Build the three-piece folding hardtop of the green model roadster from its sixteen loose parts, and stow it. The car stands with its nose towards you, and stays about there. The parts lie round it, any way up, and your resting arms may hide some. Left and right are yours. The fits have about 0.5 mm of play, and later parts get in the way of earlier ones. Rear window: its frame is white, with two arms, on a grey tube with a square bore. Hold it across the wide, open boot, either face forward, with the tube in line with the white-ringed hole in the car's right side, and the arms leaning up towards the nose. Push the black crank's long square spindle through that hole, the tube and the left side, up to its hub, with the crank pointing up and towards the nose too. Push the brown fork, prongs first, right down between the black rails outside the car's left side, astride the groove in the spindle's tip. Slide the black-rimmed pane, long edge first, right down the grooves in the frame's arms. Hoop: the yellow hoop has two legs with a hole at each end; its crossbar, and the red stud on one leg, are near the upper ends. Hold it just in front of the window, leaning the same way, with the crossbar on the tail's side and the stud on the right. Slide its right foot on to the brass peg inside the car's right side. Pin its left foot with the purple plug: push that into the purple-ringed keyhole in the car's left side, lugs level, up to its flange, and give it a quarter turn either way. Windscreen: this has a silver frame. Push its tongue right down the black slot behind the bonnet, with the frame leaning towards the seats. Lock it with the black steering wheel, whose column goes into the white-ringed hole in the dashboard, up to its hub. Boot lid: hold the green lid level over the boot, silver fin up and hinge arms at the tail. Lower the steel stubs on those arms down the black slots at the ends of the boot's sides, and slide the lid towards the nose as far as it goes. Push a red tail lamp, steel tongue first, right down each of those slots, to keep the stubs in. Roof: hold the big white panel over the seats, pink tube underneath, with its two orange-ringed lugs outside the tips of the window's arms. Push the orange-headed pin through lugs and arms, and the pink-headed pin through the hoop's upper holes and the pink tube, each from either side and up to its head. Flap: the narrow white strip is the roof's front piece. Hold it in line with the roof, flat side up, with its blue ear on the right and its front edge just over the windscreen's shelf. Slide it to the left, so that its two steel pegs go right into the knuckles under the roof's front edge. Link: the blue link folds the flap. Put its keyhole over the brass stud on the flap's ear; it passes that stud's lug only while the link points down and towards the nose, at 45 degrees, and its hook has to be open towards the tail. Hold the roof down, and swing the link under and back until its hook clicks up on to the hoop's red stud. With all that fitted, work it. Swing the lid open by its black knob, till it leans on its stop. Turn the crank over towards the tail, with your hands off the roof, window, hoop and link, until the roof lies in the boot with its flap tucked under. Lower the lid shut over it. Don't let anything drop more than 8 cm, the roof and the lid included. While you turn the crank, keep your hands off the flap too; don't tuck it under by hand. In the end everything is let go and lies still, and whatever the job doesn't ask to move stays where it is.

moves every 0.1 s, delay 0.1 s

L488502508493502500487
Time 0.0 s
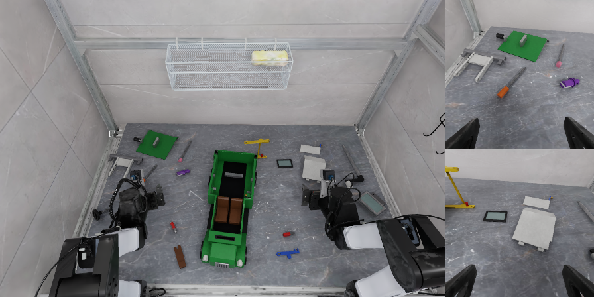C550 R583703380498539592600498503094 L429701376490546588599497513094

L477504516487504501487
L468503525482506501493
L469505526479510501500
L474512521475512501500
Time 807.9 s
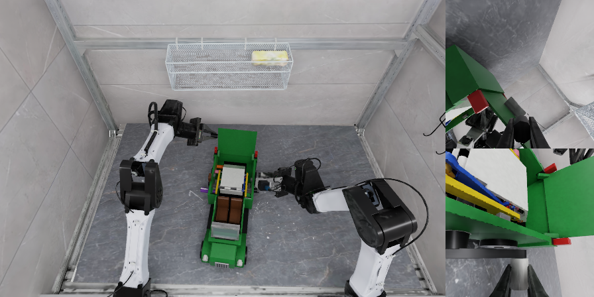C550 R537705394436543563511423563017 L492686423582552524511445583017

R501504503
R501504503
R501504503
R500504503
R500504503
R499504502
R499503502
R499503502
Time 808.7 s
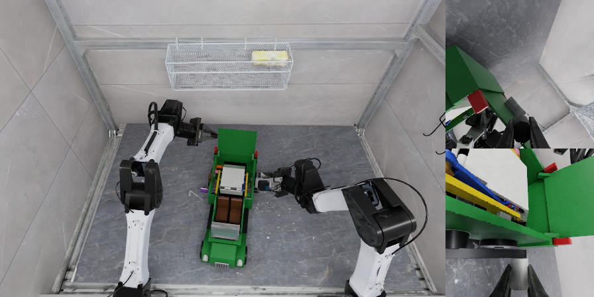C550 R537705394436543563511423563018 L492686423582552524511445583017

R499503501
R500503502
R500503502
R499503501
R499503501
R499503501
R500503502
R500503501
R499502501
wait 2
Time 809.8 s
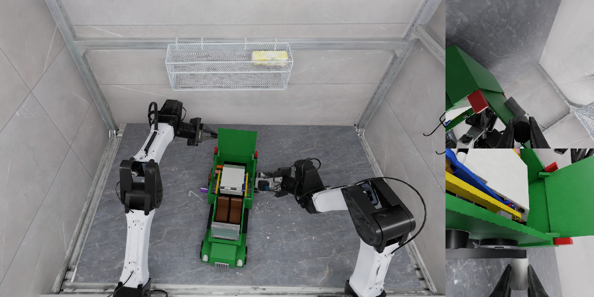C550 R537706394436543563511423563018 L492686423582552524511445583017

hold
hold
hold
hold
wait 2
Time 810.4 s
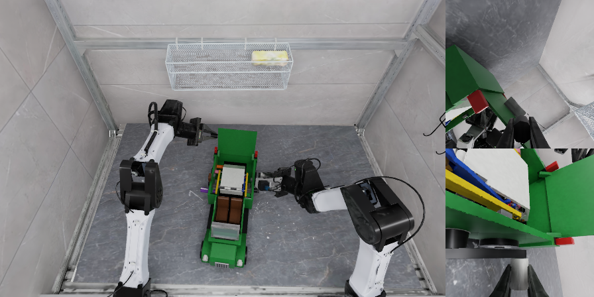C550 R537706394435543563511423563018 L492686423582552524511445583017

hold
R499499499500499501520 L499498497
R499499499500499501520 L498497494
R499499500500499501517 L498495490
R502501501 L497494486
R509497497 L496492480
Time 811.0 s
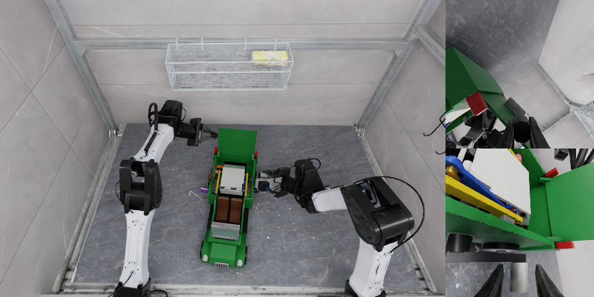C550 R536706393432542561510424564036 L492686423582551526510443581017

R515494493500503499500 L495492475
R520491488500503498500 L494493471
R523486484500503498500 L493495469497500500490
R522483483 L493499467
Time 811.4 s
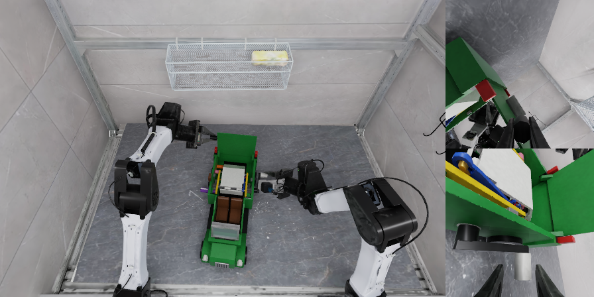C550 R540704391433542561510424564036 L491684417582551526510442581017

R522485481 L493502466
R527486485499502498500 L493506465
R533485489498502498500 L493510466
R538482493498502498500 L493514468
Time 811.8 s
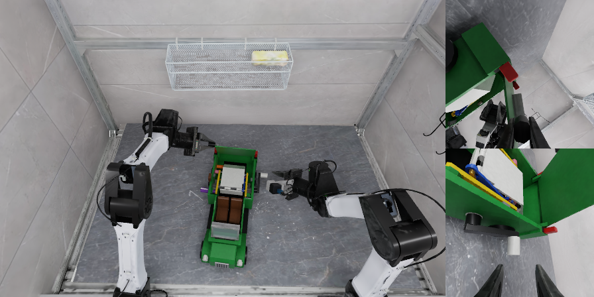C550 R547698388433540562511422562036 L490684408583550525510443581017

R536482492497501498500 L494516472
R524488492497500498500 L495513480
R511493493497500498500 L496514483
R503498494 L496515484
